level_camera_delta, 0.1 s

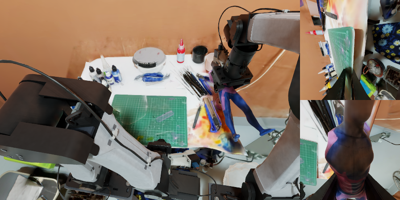R 217 485 387, -1 100 7, 99 0 16, 55. L -10 552 221, 9 58 81, -6 81 -58, 15. Camera 569, -7 81 59, 100 9 0

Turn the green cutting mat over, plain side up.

R500500500500500500475 L506467503496500502485
